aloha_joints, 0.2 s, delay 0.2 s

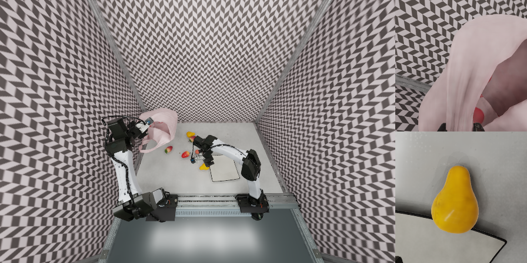R joints 52 118 105 -76 0 -61, 244 9 122, 0 2 -100, 92 39 0, 92. L joints 26 71 86 -40 34 67, 351 377 413, 92 -17 -34, -38 -56 -74, 18. Camera -107 66 900, 63 0 -78, 0 -100 0
[0.459, 1.237, 1.507, -0.701, 0.587, 1.162, 0.20, 0.906, 2.052, 1.828, -1.335, -0.003, -1.068, 1.00]

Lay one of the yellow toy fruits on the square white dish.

[0.459, 1.237, 1.507, -0.701, 0.587, 1.162, 0.00, 0.904, 2.062, 1.821, -1.351, 0.012, -1.069, 1.00]
